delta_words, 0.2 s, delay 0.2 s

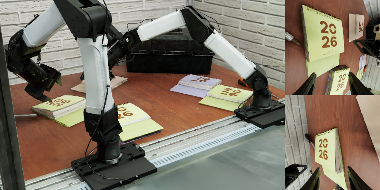R -204 484 1273, -72 65 -26, 53 75 40, 51. L -291 454 1099, 26 71 66, 46 -69 56, 58. Camera 563, 0 39 92, 100 -1 0

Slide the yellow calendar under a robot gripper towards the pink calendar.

R left 1 up 3 away 2 ccw 1 open 1 L left 20 down 18 away 1 tipnear 1 ccw 3 tipleft 2 close 1
